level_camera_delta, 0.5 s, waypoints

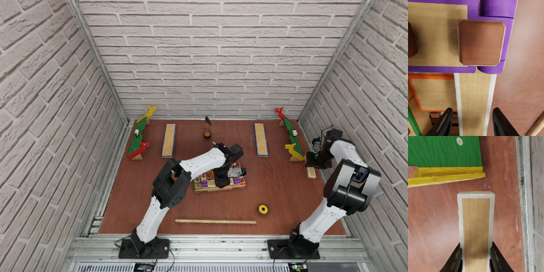R 541 811 470, 4 98 19, 98 0 -20, 31. L 82 837 394, 1 100 0, 11 0 -99, 45. Camera 903, 0 78 63, 100 0 0

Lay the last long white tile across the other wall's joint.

R431409464499474500469 L474440501500494498501
